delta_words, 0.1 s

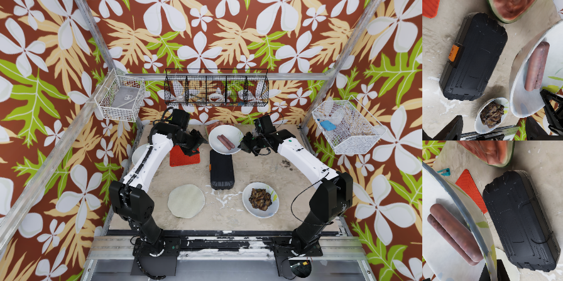R 139 679 511, -52 76 38, 68 64 -36, 5. L -47 636 481, 54 79 30, 68 -61 41, 56. Camera 904, 0 78 63, 100 1 0

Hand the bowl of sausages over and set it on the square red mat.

R left 5 down 14 near 6 tipnear 4 ccw 1 close 5 L open 1
